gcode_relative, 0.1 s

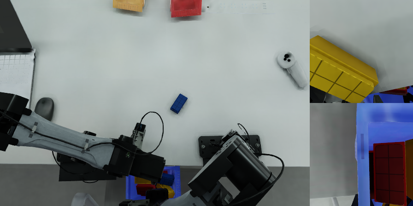R -162 20 256, 16 11 -98, 99 0 16, 7. L -44 91 330, 0 0 -100, -32 -95 0, 28. Camera -82 17 1105, 29 -1 -96, -3 -100 0

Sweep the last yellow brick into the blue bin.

T1 G91 G1 X0.0 Y0.0 Z-0.5 A0.0 B0.0 C0.0 S0.0
T2 G91 G1 X9.6 Y-3.9 Z1.6 A-0.5 B0.0 C-3.0 S28.6
